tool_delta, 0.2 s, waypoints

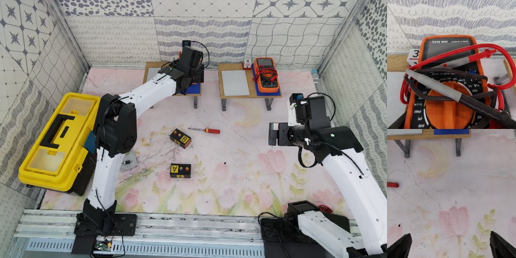R 284 651 391, 2 82 58, 100 -1 -3, 92. L -32 686 704, 2 59 81, 100 -1 -2, 77. Camera 863, -1 85 53, 100 2 0

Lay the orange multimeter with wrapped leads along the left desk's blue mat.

R500500500500500500501 L488501521499495500460
